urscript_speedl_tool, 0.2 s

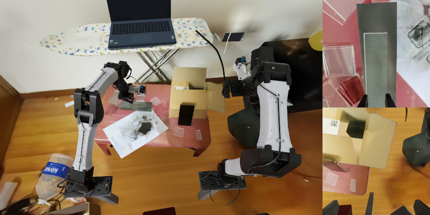R 305 554 464, -4 88 46, 100 0 7, 95. L -181 796 607, 26 97 -4, -9 -1 -100, 23. Camera 859, -1 82 57, 100 1 0

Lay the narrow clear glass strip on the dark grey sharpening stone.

speedl(in_tool([0.000, 0.000, 0.000, 0.00, 0.00, 0.00]), a=5) # right
rq_move(0) # right
speedl(in_tool([0.001, 0.008, 0.007, 0.02, 0.00, 0.01]), a=5) # left
rq_move(221) # left
